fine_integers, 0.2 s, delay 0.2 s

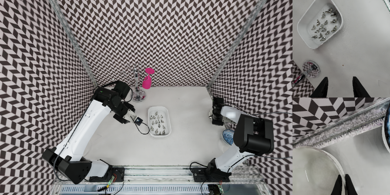R 324 -474 46, 7 -49 -87, -92 30 -25, 8. L 247 158 259, 12 -29 -95, -80 54 -27, 41. Camera -43 66 797, 63 1 -78, 0 -100 -1
32362,-47372,4572,15982,-23419,6818,750,24692,15841,25907,14141,-27349,4903,4052

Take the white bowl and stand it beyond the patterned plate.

32569,-47487,4487,15922,-23470,6935,0,24692,15841,25907,14143,-27352,4900,4094
